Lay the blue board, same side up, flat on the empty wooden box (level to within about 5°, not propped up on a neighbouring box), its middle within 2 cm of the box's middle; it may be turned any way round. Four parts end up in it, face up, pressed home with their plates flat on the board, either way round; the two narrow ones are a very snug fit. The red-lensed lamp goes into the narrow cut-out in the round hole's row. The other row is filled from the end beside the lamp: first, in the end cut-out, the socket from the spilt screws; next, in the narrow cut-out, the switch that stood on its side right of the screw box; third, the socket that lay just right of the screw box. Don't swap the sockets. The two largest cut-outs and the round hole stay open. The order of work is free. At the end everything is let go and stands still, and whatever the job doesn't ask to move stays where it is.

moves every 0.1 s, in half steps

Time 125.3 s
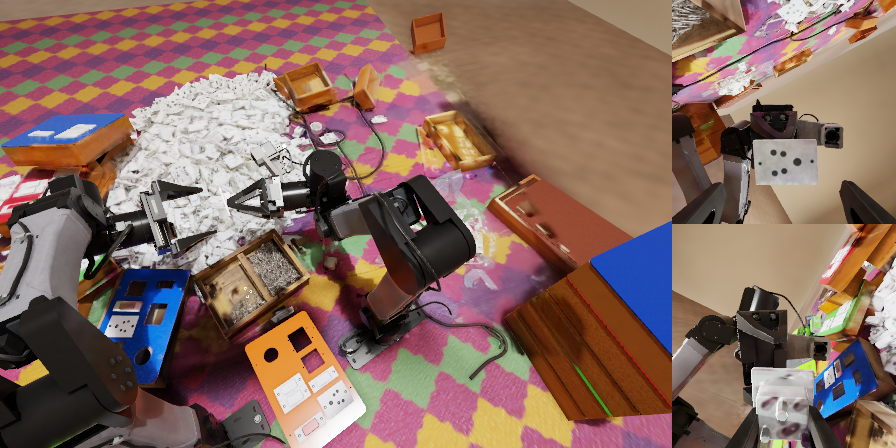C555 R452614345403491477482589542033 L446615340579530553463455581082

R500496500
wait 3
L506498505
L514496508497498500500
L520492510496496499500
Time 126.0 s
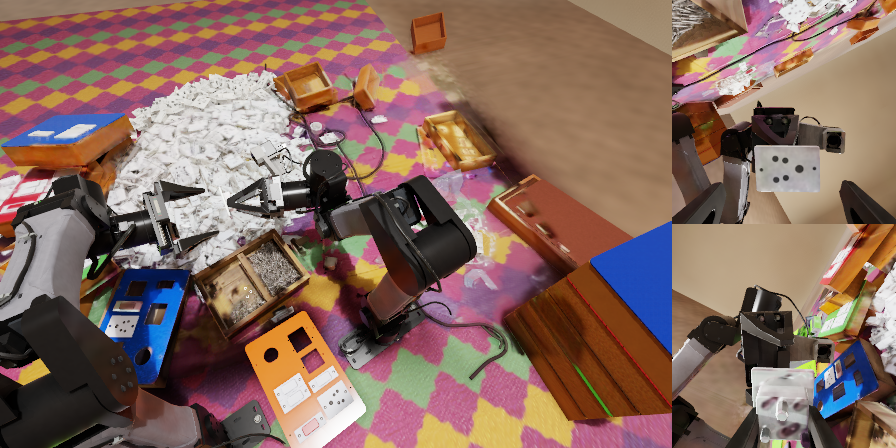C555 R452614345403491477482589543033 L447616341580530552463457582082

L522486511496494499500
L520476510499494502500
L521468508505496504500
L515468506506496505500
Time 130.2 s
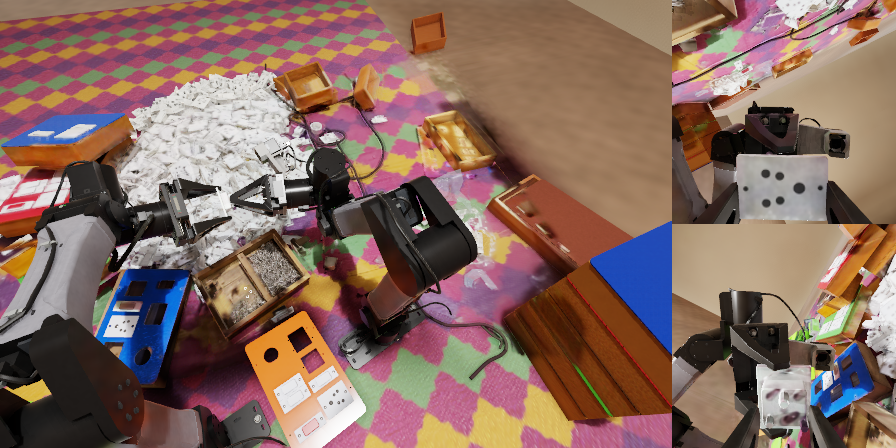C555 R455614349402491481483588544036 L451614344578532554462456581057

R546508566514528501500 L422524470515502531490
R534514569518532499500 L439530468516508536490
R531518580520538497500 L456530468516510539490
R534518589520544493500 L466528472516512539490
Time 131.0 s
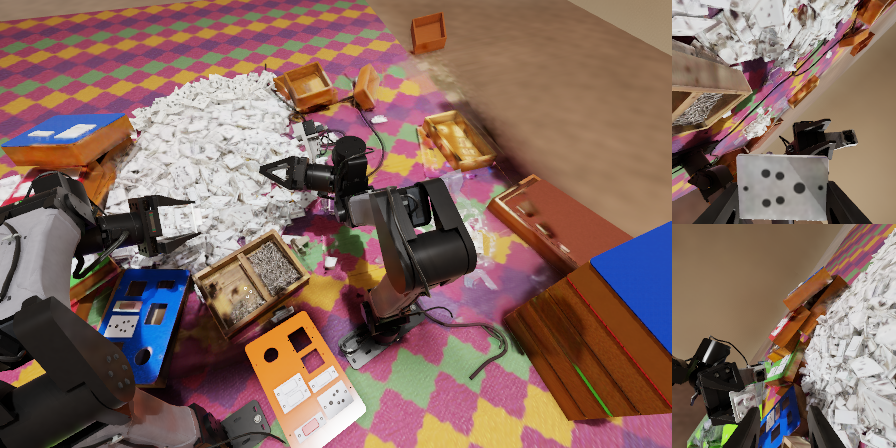C555 R466618373402497519509579561036 L437622341568548556489431572057

R558526587523546479500 L461528482512514541490
R563528583521544475500 L461526482510514540490
R565526580522544474500 L461526479510514540490
R570528574520542470500 L458526479509516541490
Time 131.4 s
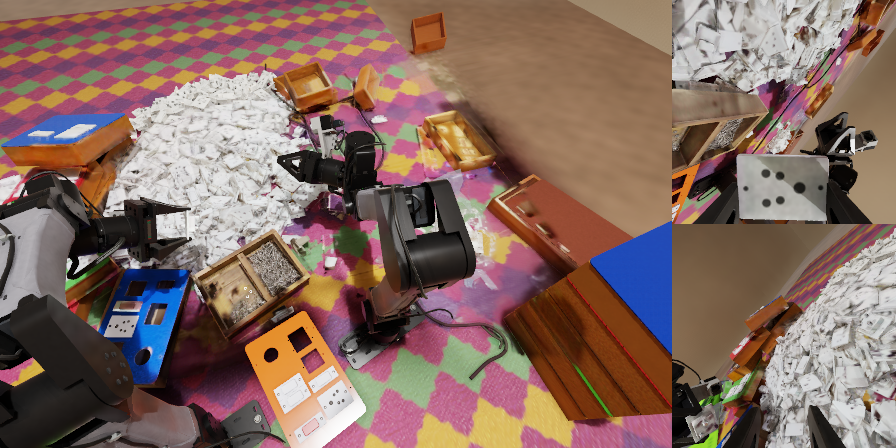C555 R475622385408505540532570564036 L432626340561556556508426567057

R572532568519540467500 L458526479509516541490
R577534564519538464500 L458524479508518540490
R581534559517536463500 L457524478508518540490
R584534554514534461500 L455524477506520542490
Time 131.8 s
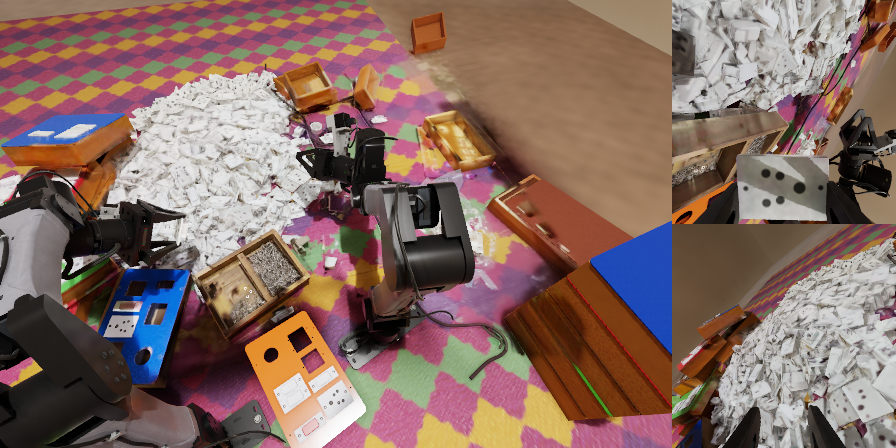C555 R486627394420516557554558560036 L427629339554564555528425561057

R586534548514532458500 L455524477505520541490
R588534539512530457500 L456524475505522541490
R590534533509528454500 L454524474503522540490
R593536529507526453500 L454522471502524541490
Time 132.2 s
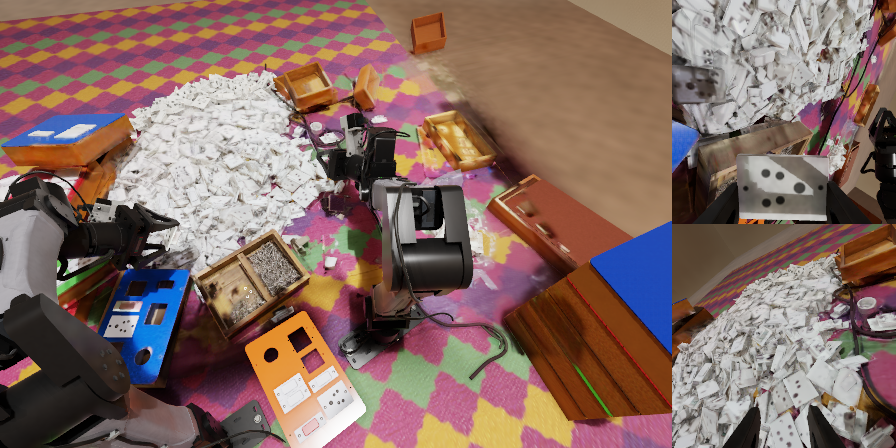C555 R498633400434529569574542552036 L421633338546571553547430554057

R594534524505524452500 L454522471500524540490
R596536518501522451500 L452520470500526540490
R596536511499520450500 L454520469499526539490
R596534504497518450500 L452520467496526539490
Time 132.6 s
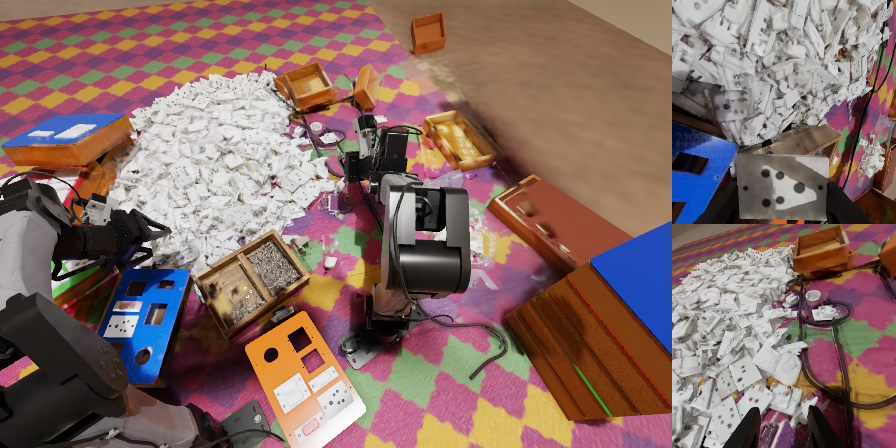C555 R512638403452544576588523543036 L415635336537578550566439545057

R597534496495516449500 L453520466494528538490
R596534491492514450500 L454518464494528538490
R595532485489510450500 L453518463493528537490
R595530478487508451500 L454516461493528537490
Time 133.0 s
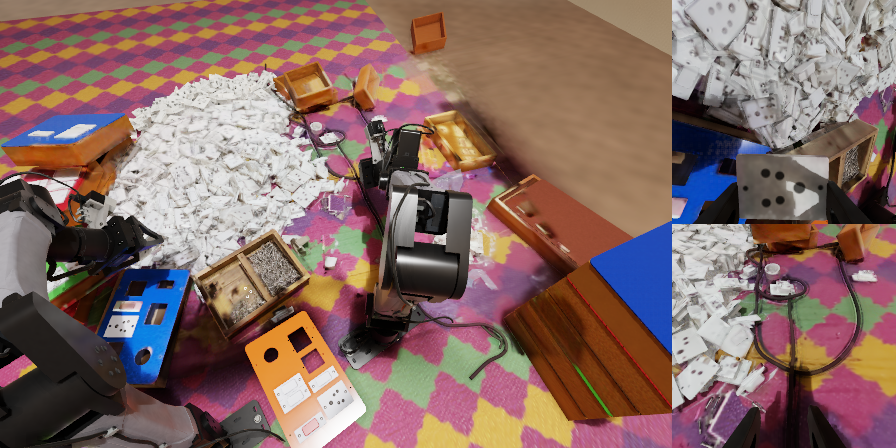C555 R524643402468556577593505536036 L410638334530583547579451537057

R594530473484506451500 L454516461491530536490
R590528465481504451500 L452516460490530535490
R588528461478502452500 L452518460488532536490
R586528454474500454500 L452520457487532535490
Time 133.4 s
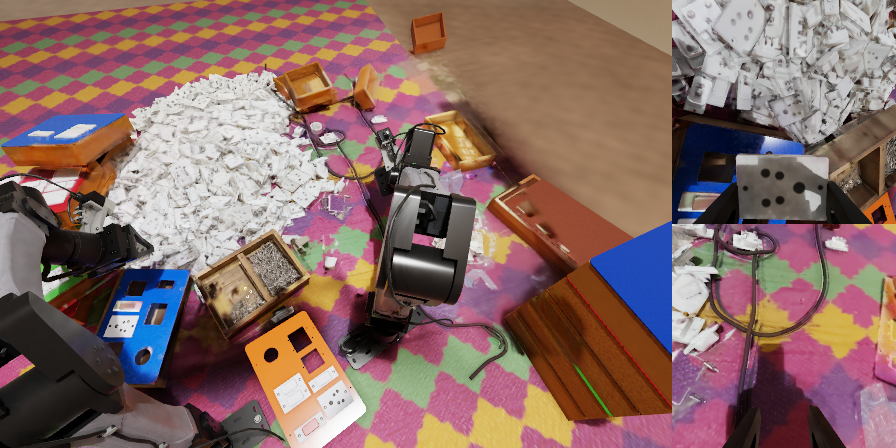C555 R539649397487570570592483534036 L403640330520589541592468524057

R585526448471500454500 L453524456485532534490
R581528443470498456500 L453530456485532534490
R578528438468496459500 L453538456485532531490
R556520454477496471500 L466534462486524522490
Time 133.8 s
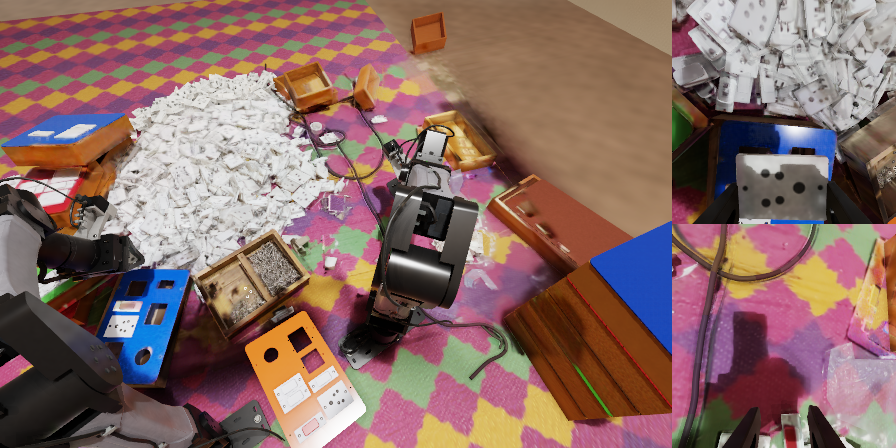C555 R550653389503580559587469538036 L397642327512593536598483511057

R546522457478494476500 L470544463487520518490
R541524461480494480500 L475550467487516515490
R541526461481496481500 L474550468487514515490
R531522471487498488500 L477538473489510512490
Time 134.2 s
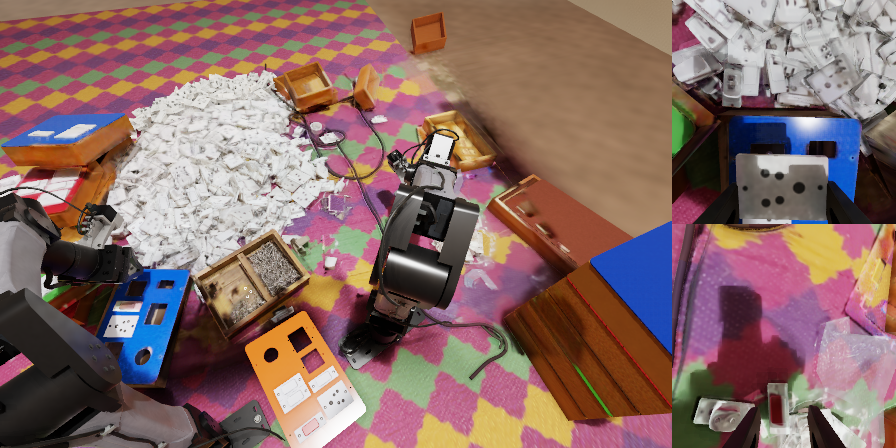C555 R556655384510585552582463544036 L395647325508594532599490504057

R519528477489500492500 L479536477491508509490
R511536481490500497500 L484534478492504507490
R510542480491502499500 L488538476492502504490
R507546480492502501500 L488536476493502502490
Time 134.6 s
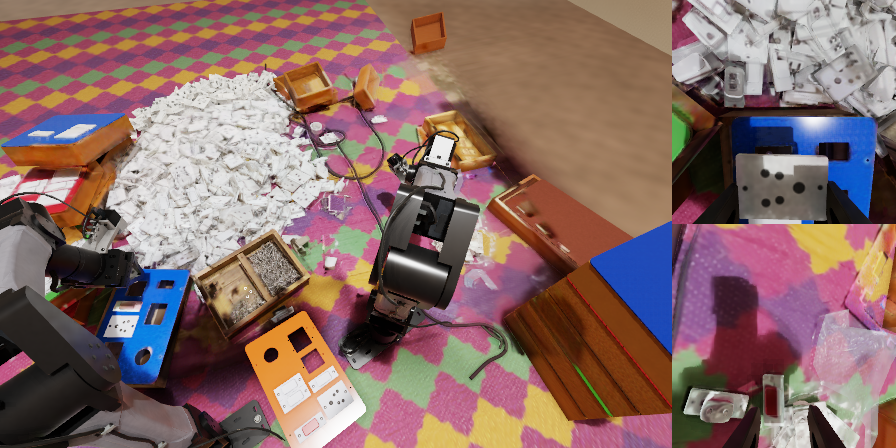C555 R557657382513586550579461547036 L394651324507595531600493501057

R509548481492502501500 L488532479493502502490
R511542488494502501500 L488530479493502502490
R511544491 L488530479492502501490
R511544491 L489530477492500501490
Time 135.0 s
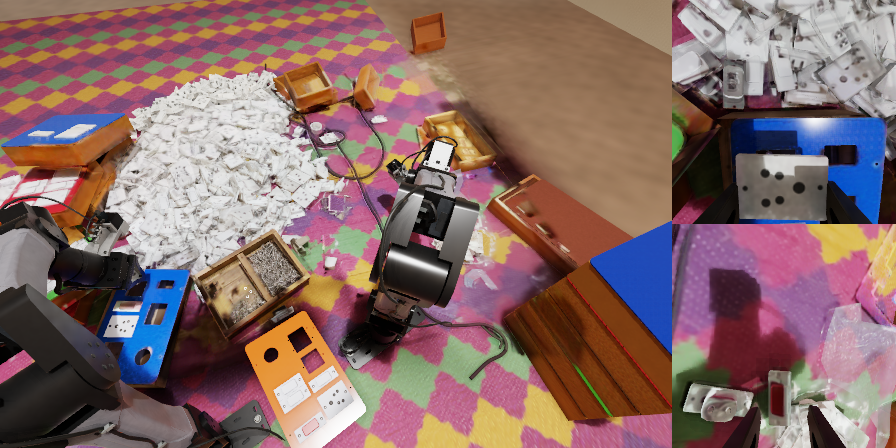C555 R558659381513586549578461548036 L394652324506595531600493500057

R509538491 L492526477492500501490
R508530493 L492522477492500501490
R506526495 L492518477492500501490
R505526494 L492516477493500500490
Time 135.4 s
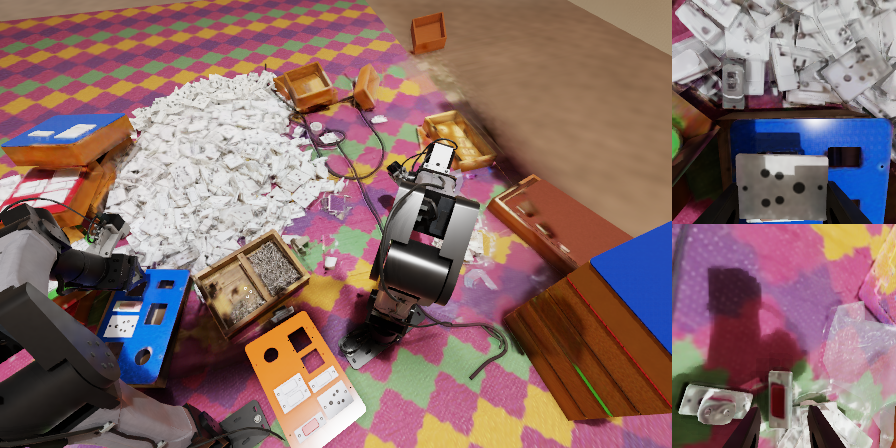C555 R558661381514586549578461548036 L393654324506595531600494500057

R505528494498504503500 L494516478493500500490
R503524492498504503500 L494516478493500500490
R502512497 L495514479493500500490
L498510486
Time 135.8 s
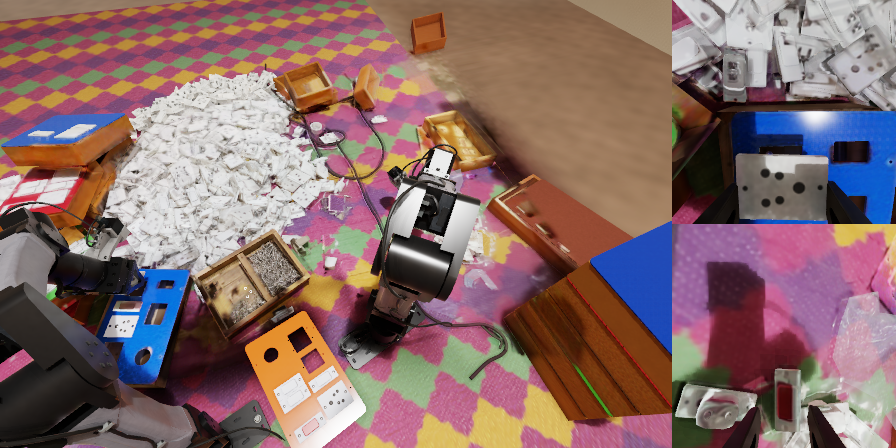C555 R559664380513587547579462548036 L393655323506595529600494500057

L501506491
L502502494
L502500497
hold
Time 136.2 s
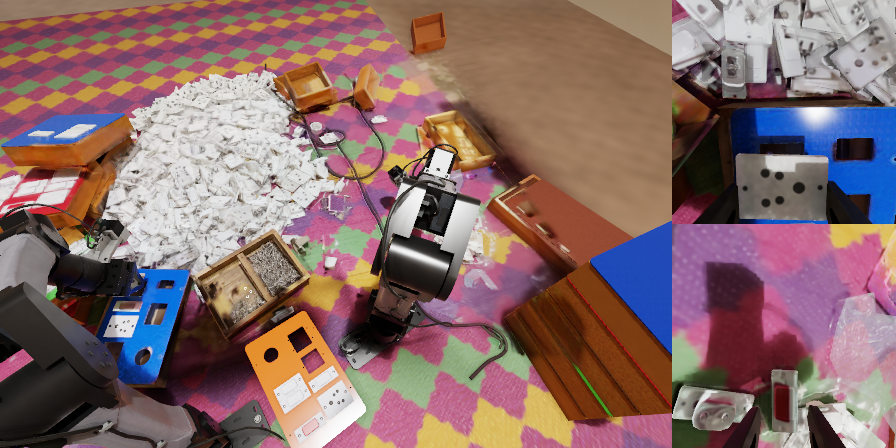C555 R559664380514587547579461547036 L392656322505596528600494500057

hold
R502506501 L501506498498498499490
R503508502 L500514497498496499490
R508516503 L500520497
R508520506 L500526497
R510522507 L495524504
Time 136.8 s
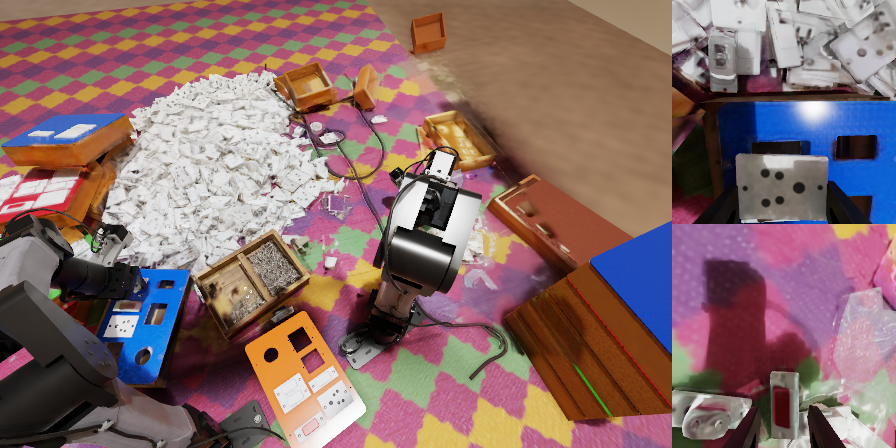C555 R560667380514588546580462547036 L393659320507596526600493500057

R507522508 L492520507
R506514509 L492514507
R504510508 L495512506
R503510510 L495510506
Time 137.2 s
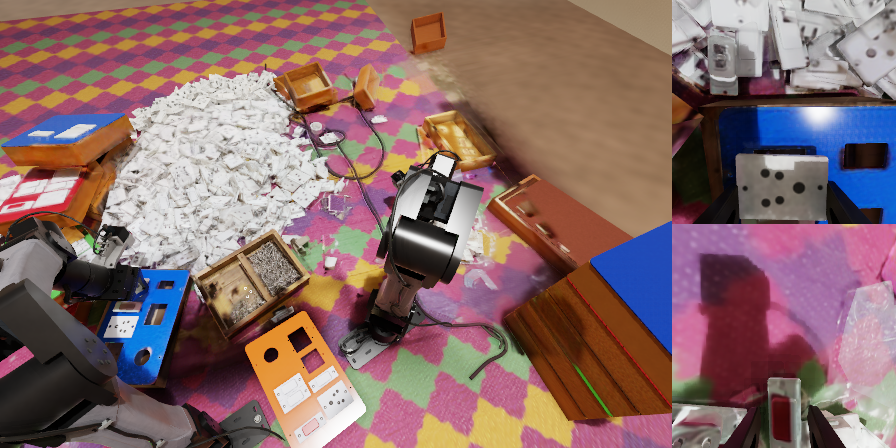C555 R562669381514588546580462546036 L393660321506596527600493500057

R502510507 L498506506
R499508504 L497504508
R498502503 L497504508
R495500504502494501500 L495504506
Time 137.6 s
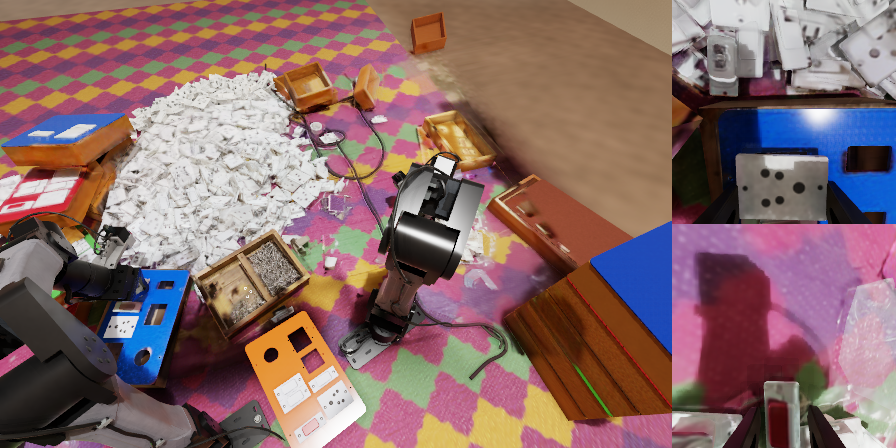C555 R562671381515587546581462545036 L393661321506596527600493500057

R495500504502494501500 L495502506
R493500502500494500500 L496502505506498505490
R493500502 L496502505511498508490
R494500501 L495502504514498508490
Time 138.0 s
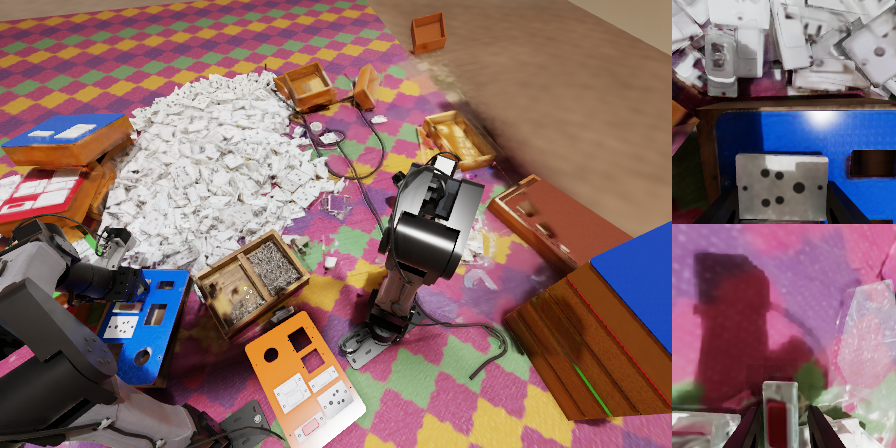C555 R562670381515587547580461546036 L392662321505596528600495500057

R494500501 L495498504517498510490
R494500501 L496496505514498508490
L496496505509498504490
L498496503505498504490
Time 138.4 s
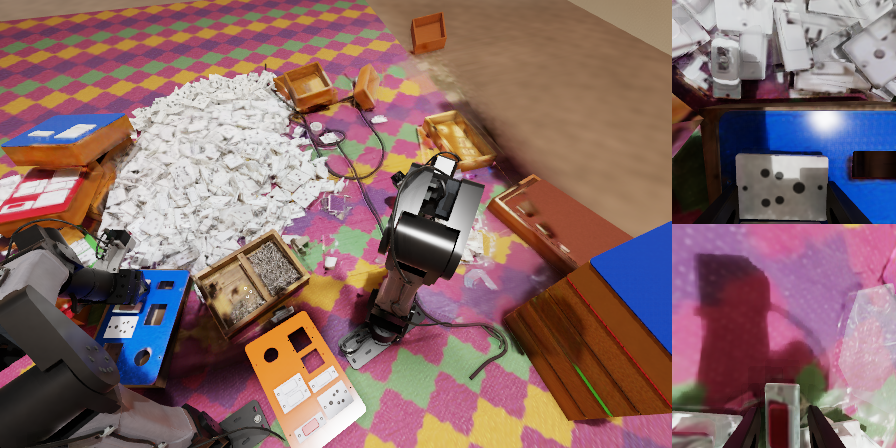C555 R562670381514587547580462547036 L392662321503595532600497500057

L498496503505498504490
L498496503505498504490
L498496503
L498496503
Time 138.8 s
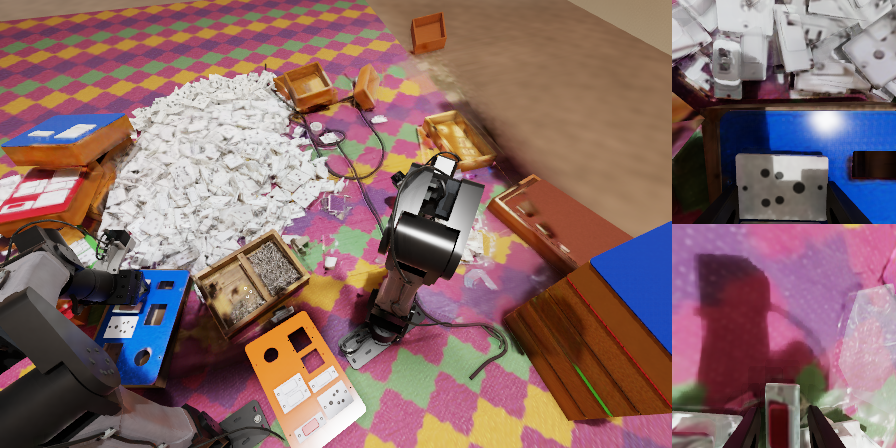C555 R562670382514587547580462547036 L392662321502594533600498500057

L498498503
L498498503
L498498503
L498498503
L498498503
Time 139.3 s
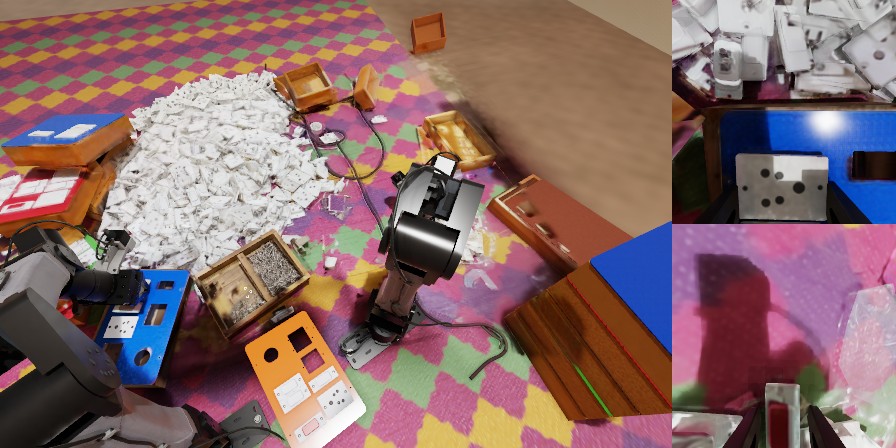C555 R562670382514587547580462547036 L392662321502594534600498501057

L498498503
R500500500499500502473 L498498503502500501514
R500500500499500502473 L498498503502500501512
R500500500499500502487 L499498502500500500508
